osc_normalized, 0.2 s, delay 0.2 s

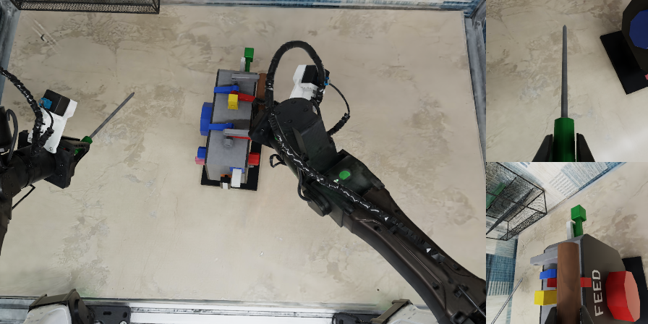R 371 -40 256, 75 39 -54, -6 -77 -64, 18. L 303 285 211, 55 -36 -76, -41 -90 12, 16. Camera 33 -11 1002, 30 0 -95, 3 -100 1

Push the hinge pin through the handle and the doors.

[0.001, 0.001, 0.002, 0.000, 0.000, 0.000, 1.00, 0.000, 0.000, 0.000, 0.000, 0.000, 0.000, 1.00]
